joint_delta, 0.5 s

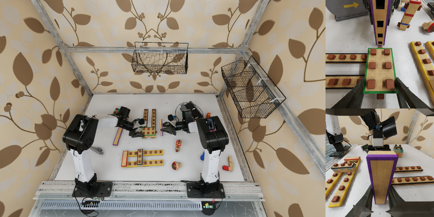R joints 12 115 54 16 -72 -44, 348 -68 93, 1 98 -21, 100 -2 -2, 31. L joints -19 115 65 -18 48 62, 345 62 47, 0 -78 -63, -100 -1 1, 63. Camera -112 -76 867, 63 1 -78, 1 -100 0

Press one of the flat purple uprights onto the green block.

R503506513498476493475 L499501497503489503475
